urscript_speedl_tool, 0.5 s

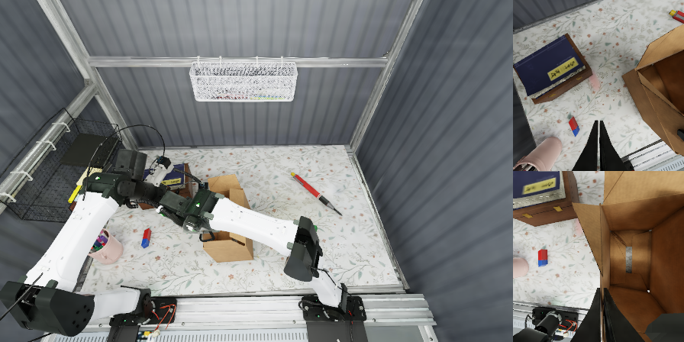R -166 680 345, -14 89 43, 99 11 9, 3. L -298 640 425, 19 87 47, 93 0 -37, 0. Camera 877, 0 77 64, 100 0 0

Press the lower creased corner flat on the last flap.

speedl(in_tool([0.004, -0.001, 0.000, 0.01, 0.02, 0.00]), a=5) # right
rq_move(255) # right
speedl(in_tool([0.000, 0.000, 0.000, 0.00, 0.00, 0.00]), a=5) # left
rq_move(255) # left
